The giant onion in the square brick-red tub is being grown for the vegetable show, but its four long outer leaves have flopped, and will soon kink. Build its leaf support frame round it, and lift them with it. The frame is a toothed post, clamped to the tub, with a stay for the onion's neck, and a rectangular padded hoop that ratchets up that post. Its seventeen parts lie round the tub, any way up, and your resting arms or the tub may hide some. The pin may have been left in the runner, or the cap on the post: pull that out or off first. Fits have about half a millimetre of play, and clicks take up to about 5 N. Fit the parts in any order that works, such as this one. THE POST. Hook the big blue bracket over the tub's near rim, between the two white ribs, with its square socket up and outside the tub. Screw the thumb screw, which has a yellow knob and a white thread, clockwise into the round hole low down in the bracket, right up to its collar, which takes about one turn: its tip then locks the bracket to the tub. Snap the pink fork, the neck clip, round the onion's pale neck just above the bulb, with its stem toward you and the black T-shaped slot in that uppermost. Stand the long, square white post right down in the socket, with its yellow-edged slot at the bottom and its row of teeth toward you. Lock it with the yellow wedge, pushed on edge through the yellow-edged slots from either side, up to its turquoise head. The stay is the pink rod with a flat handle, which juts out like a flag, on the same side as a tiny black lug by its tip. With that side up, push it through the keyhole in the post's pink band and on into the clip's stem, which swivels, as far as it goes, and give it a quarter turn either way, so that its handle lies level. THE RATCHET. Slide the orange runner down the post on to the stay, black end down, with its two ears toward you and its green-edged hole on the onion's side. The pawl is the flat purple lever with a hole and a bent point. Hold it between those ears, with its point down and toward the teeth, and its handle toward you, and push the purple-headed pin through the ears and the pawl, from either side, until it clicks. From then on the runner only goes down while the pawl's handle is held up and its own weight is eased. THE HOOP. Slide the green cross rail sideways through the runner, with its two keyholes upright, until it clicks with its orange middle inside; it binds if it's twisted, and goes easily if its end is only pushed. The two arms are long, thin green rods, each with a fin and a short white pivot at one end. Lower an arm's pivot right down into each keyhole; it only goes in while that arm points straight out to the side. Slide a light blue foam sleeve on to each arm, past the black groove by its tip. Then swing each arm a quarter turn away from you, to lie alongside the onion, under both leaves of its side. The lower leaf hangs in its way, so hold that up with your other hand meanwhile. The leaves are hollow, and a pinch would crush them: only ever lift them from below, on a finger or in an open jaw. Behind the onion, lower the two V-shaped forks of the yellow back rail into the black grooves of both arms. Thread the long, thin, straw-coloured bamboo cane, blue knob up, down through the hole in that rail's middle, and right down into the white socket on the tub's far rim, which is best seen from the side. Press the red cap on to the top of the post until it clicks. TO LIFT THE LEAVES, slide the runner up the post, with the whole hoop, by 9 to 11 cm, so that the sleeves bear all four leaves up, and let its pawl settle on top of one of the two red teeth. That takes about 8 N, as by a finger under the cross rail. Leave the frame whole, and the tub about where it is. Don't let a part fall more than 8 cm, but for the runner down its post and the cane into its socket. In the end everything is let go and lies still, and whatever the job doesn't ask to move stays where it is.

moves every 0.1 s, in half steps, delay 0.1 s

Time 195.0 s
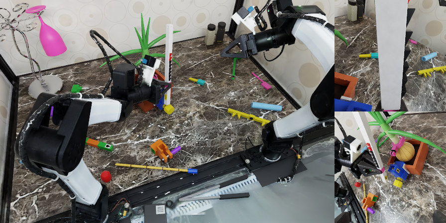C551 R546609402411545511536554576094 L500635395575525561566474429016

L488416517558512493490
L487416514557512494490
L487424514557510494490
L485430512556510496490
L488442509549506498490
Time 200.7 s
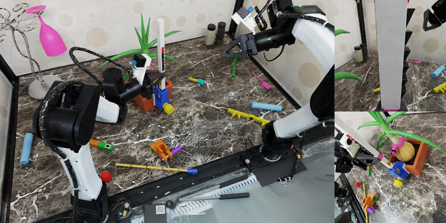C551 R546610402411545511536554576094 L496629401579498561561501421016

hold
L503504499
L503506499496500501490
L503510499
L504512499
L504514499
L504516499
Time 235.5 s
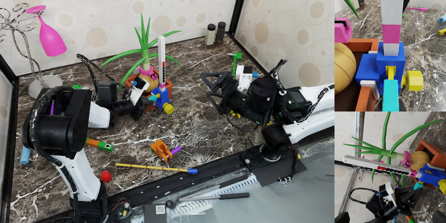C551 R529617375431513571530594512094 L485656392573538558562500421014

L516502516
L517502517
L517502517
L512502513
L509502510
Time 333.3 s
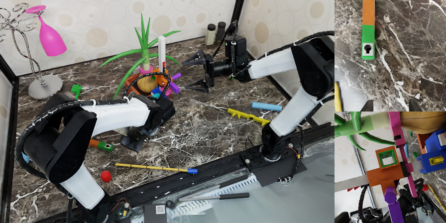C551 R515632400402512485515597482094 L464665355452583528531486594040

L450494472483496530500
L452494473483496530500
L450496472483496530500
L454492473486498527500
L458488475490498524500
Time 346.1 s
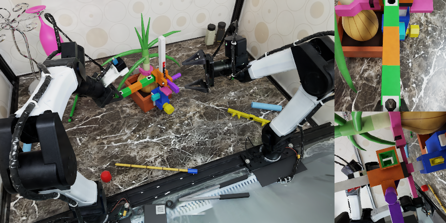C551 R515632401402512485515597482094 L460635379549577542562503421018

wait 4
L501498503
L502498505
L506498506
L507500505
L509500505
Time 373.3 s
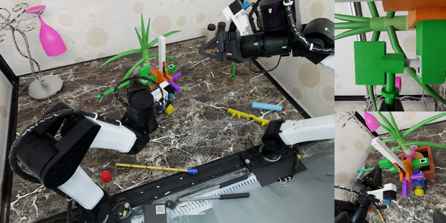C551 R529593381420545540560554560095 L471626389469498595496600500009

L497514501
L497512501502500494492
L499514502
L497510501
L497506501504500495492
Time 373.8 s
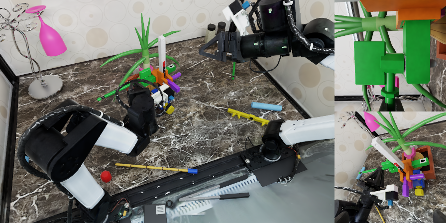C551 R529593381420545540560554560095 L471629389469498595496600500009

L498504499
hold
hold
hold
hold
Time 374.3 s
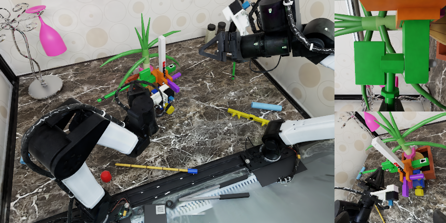C551 R529593381420545540560554560095 L471629389469497595497600502009

R514518522501506496491 L500498500
R527534543501514492491 L498496499501498498492
R526534541501514492495 L498496499
R527534543503512491489 L500496500500500500534
R528538546503510491490 L500496500500500500534
R533546556504514489495 L500496500500500500524
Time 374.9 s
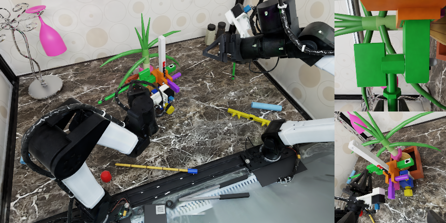C551 R534600390427550547569551552077 L471629389469497595497600502041

R535550559505514487490 L505498485
R531548557505514487490 L511498470
R533548562506514487494 L513500458
R522530546507508492500 L510494465
R521532548505508491489 L508490471500500494509
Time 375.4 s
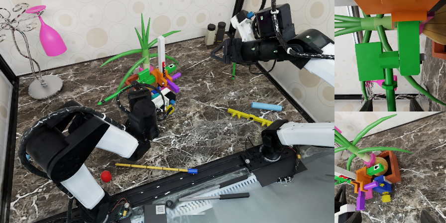C551 R542610401439555556579545542067 L473630385470498595497600501042

R524536553506510489490 L509488474497502490509
R533548564505516487495 L517490470492506487505
R523536548504512489500 L514500477491506490500
R525534551506512489490 L512508491486506491510
R531536557506514487490 L512510502485508488510
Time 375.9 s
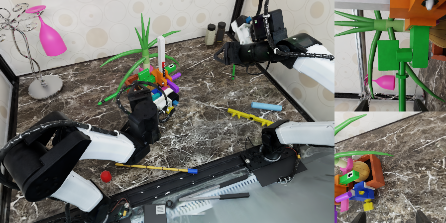C551 R546619409446560559584540536053 L474627381472501596505600500055

R541544570507520486494 L516502508484512484505
R532534554506516487500 L514494507488510485500
R532534555506516487490 L518494508486514485509
R537534559508518488490 L518500508484514484509
R545546571507522486494 L521496512484516480505
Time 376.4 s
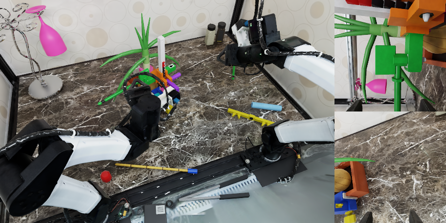C551 R552627419457562565590535527038 L476627382478511597514599492068

R536538555505516487500 L518496508487512483500
R535534557507516486500 L519494507485514482509
R538532562507518486500 L519494507484516480509
R545546571506522483500 L520488509483518475505
R538536554505518487500 L517488506488514481500
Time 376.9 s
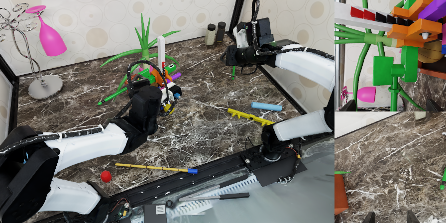C551 R558638431471566569595527515037 L479625384488521597527595483077

R540534554507518486500 L520492505486514480509
R543534559507518486500 L520494503484516480509
R550546570506522483500 L521486507485518476505
R541538552505518487500 L518482504490514480500
R541534552507518486500 L520482503488514479510
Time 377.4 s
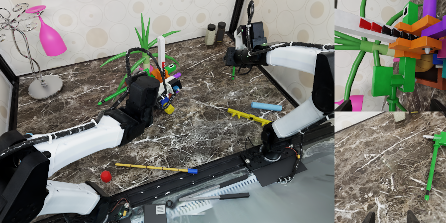C551 R564646440482567572598520506037 L481624385497529596536590474085

R543534559507520486500 L523484502487516476509
R552546571506524483500 L521480505486516474505
R543534553505520487500 L516482501490514480500
R543520559509520486500 L519482500488516479500
R546514569512520485500 L521482501487516476500
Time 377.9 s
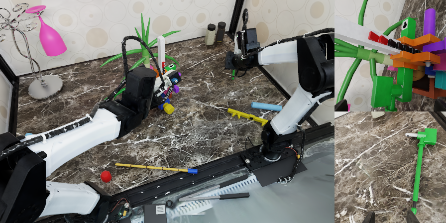C551 R570656449495568573599513495037 L484623387508537593545581464094

R553528580510524484500 L524476504486518474500
R543520559507518486500 L521478501490514480500
R540514556509518486500 L523482502488516479500
R536506555508516488500 L523488502486516478500
R539512558508518488500 L522484503486516478500
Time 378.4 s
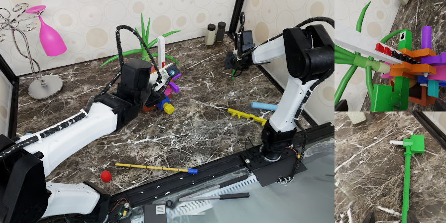C551 R575663457505567574599507487037 L486621388519540590553573456094

R537514547506516489500 L522486503488516481500
R536512538506514489500 L523492502487516483500
R531508534505512491500 L521496501488514485500
R529504533505512491500 L519494500490512486500
R527504531503512491500 L517492500491512488500
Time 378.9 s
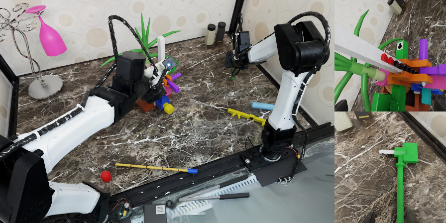C551 R578667463512566574598503481037 L488619389529542586557564449094

R526506528503510492500 L515490501491510488500
R526506524503510492500 L514490503493510491500
R524504517502508494500 L516490503491510488500
R521500514502508494500 L518488504490512486500
R519498513502506494500 L516490501492510487500
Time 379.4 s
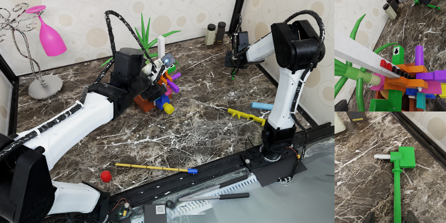C551 R579668465515565574598501479037 L490618390535544583559558444094

R519498513501506496500 L513490498494508492500
R517498512501506496500 L511494498496506494500
R514500509 L507494498497506497500
R509502503 L506492500
R504502501 L506492500
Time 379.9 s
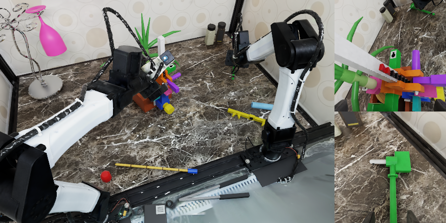C551 R581668467518564574597500476037 L491618390538544581560555442094

L506494500
hold
hold
hold
hold
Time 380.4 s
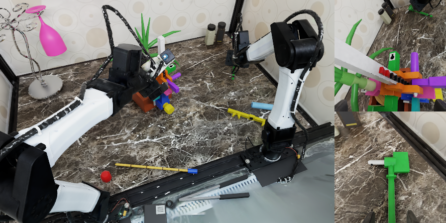C551 R582668467519564574597500476037 L491617390540545580559554440094

hold
hold
R504514514
R509528529
R508526526
R504524525
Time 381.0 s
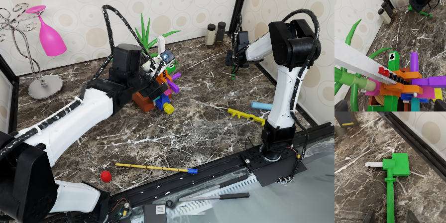C551 R584672470520565573597499475037 L491617390540545580559554440094

R500514525502494501500
R498512531504494501500
R497514527503494503500
R495514520
R494510517
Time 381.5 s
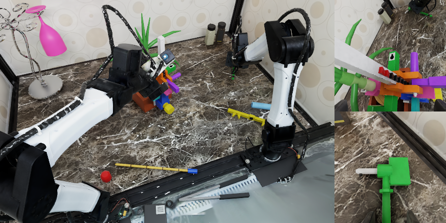C551 R585675474520565573597498475037 L491617390540545580559554440094

R494506513
R494506513
R493508514
R493510514
R494508511
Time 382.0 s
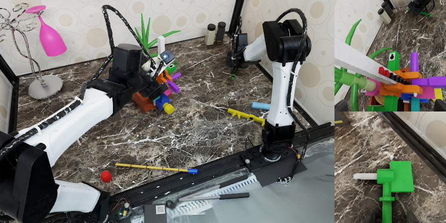C551 R585677477520564574597498475037 L491617390540545580559554440094

R494504506
R492502504
R492500504501498503482
R491502501501496503482
R491502501499496502490
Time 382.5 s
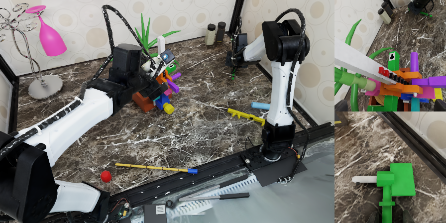C551 R585677477520564574597498475020 L491617390540545580559554440094

R492502499
R494502500
R496502499
R496502499500500500481
R498502499500500500481
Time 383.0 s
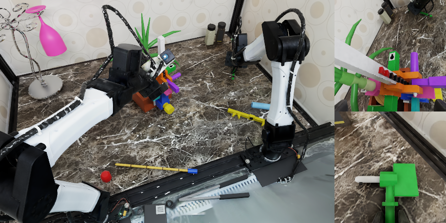C551 R585677477518564574597499477009 L491617390540545580559554440094

R501502498500500500492
R503502499500502500492
R501502498500500500492
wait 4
R499478497
R499454497
R487434489501488498492
R475418481503478497492
R461412474508464494492
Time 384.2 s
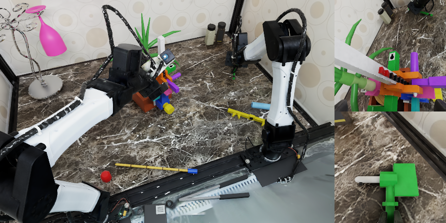C551 R584674477516565574598499480009 L491617390540545580559554440094

R451422464512454491492
R442440459510448489492
R437442461515444488492
R433434466521444488492
R432426470525444490492
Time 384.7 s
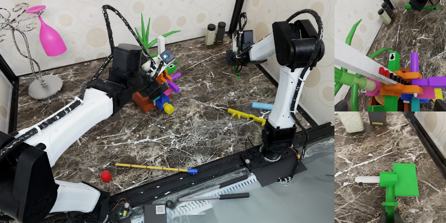C551 R576666468498562578599493508009 L491617390540545580559554440094

R431422472527444488492
R432424470529442489492
R433426466532444488492
R434428464532444488492
R434428464534444487492
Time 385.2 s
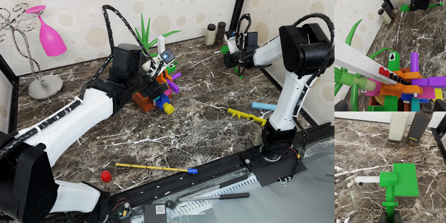C551 R567659462477554581591484537009 L491617390540545580559554440094

R434426464536444487492
R433428462536446487492
R433428460536446487492
R434430458538446488492
R437430457540448489492
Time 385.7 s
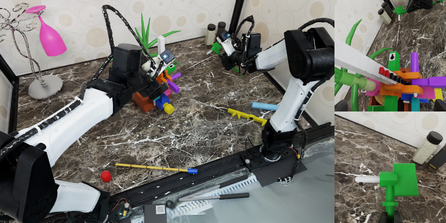C551 R557651456456544578575469559009 L491617390540545580559554440094

R437434455540448489492
R435434454543450487492
R438432453544450488492
R439434451544450488492
R441434450546452491492
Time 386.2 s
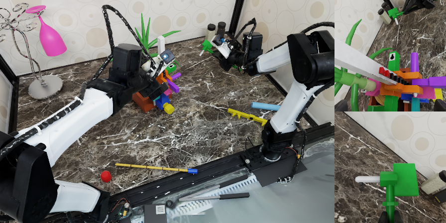C551 R546644449436532570551448569009 L491617390540545580559554440094

R441436450546452491492
R442438448546454491492
R443436446548454491492
R444436447547456493492
R447440446549456494492
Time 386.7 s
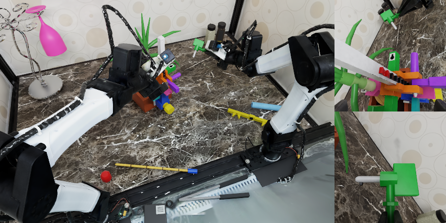C551 R538637443422522559531431566009 L491617390540545580559554440094

R449442446547458493492
R453444447546460495492
R453444447548462496492
R453440447550462496492
R451438447552462497492
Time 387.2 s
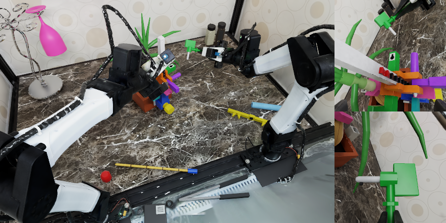C551 R529631435411512545514416552009 L491617390540545580559554440094

R450438449552462497492
R453436452551464499492
R456438457551466501492
R461444459546468501492
R463452462542470500492
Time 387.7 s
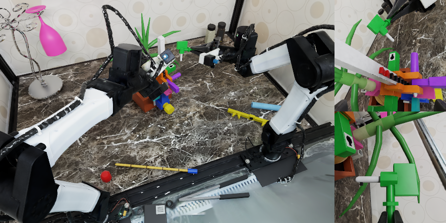C551 R521624428404504528504404528009 L491617390540545580559554440094

R464458464538472501492
R466464465536474500492
R469468468534476501492
R473470469532478500492
R475472474527482501492
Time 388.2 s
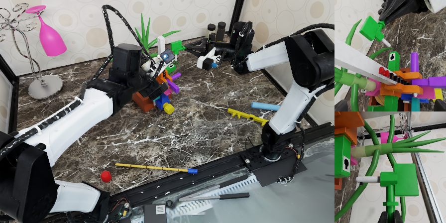C551 R516619423401500514502400508009 L491617390540545580559554440094

R477472475525482502492
R478478478523484502492
R480486478523484502492
R484496484516488501492
R491502488510492501492
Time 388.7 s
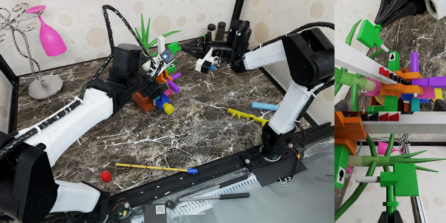C551 R512618420400498506502400495009 L491617390540545580559554440094

R494504492506496502492
R496506492506496502492
R498512493
R499518491
R499514491
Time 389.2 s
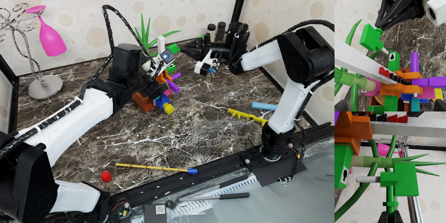C551 R512620421400496504503400491009 L491617390540545580559554440094

R499506491
R499502491
R499502491
R499504491
R499504491
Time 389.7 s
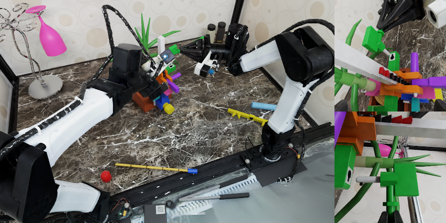C551 R512620421400496504503400491009 L491617390540545580559554440094

R501504492
R500502494
R500500494
R499498496
hold
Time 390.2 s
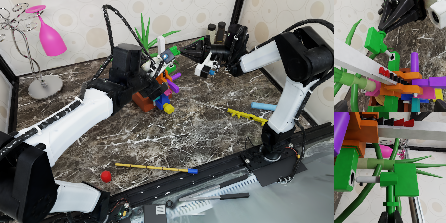C551 R512621420400497503503400492009 L491617390540545580559554440094

R501496498
R501496498
R501494498
R501494498
R500494500
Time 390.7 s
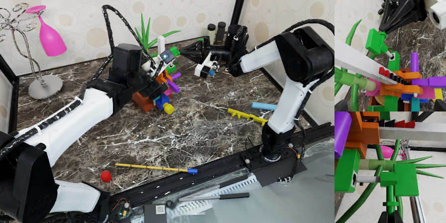C551 R512621420400497503503400492009 L491617390540544580559554440094

hold
hold
hold
R496500501495502496492
R494500500489502494492
R494502500491502495492
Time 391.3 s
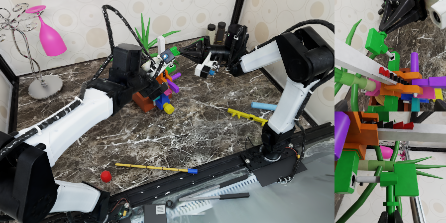C551 R511621419400498502502400495009 L491617390540544580559554440094

R496504505495502496492
R499504510
R499502510
R499498510
R499498510
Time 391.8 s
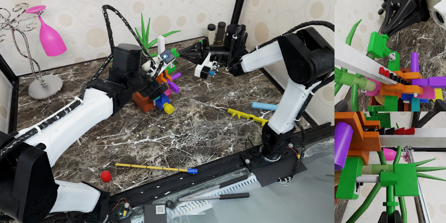C551 R511622418400500502500400497009 L491617390540544580559554440094

R499498510
R499498510
R499498510
R499496510
R499498508
R501500504
R501504503
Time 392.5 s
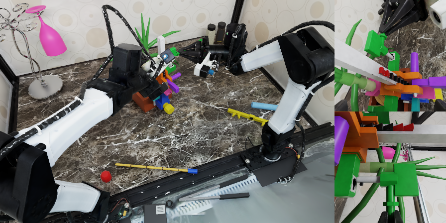C551 R511621419400500503500400496009 L491617390540544580559554440094

R501504503
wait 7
R501502503498502499492
R506506508496504499492
R506506508
R504508506
R504512506
R502516505
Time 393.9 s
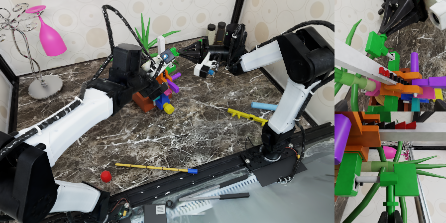C551 R511622419400500503500400497009 L491617390540544580559554440094

R502520505
R503522503
R504524501
R506522500
R507526498
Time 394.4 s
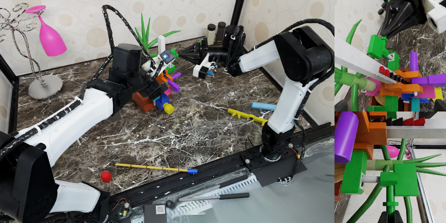C551 R510625420400501504499400498009 L491617390540544580559554440094

R507526498
R507526498
R507526498
R507526498
R507524498
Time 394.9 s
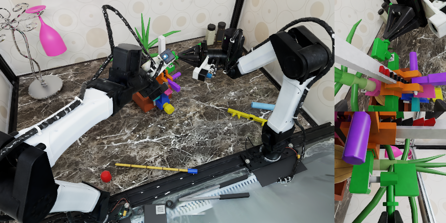C551 R510627420400500504500400497009 L491617390540544580559554440094

R507520498
R507518498494502498492
R507518498494502498492
R507518498494502498492
R507518498494502498492
R507516498494502498492
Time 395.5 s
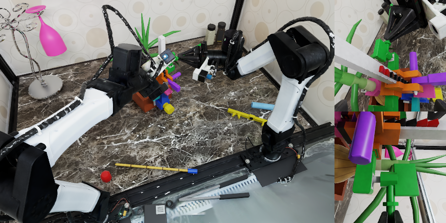C551 R511628420400500504500400496009 L491617390540544580559554440094

R504514499494502498492
R503514499494502498492
R503514499494502498492
R500500500500500500492
hold
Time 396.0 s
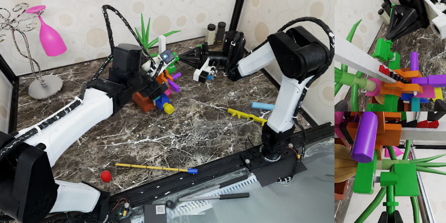C551 R511628420400499505501400496009 L491617390540544580559554440094

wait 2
R500506500498500499492
R500510500497500497492
R500516500495500496492
R500522500491500495492
R501524498491500497492
R501526498491500497492
R503530499490500499492
R503534499490500499492
R503532499491500497492
R501530498491500497492
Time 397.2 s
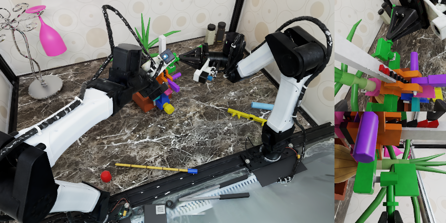C551 R511629420400497505503400497009 L491617390540544580559554440094

R501524498493500495492
R500518500494500498492
R500510500496500499492
R500496500502500501492
hold
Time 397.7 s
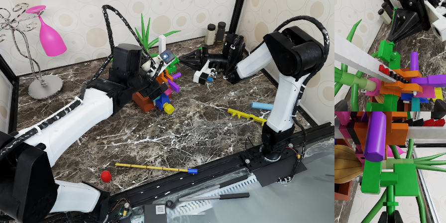C551 R512631420400498505502400499009 L491617390540544580559554440094

hold
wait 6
L476502485496492501494
L452506468492484499494
L430510452488478498489
L414516443484472497492
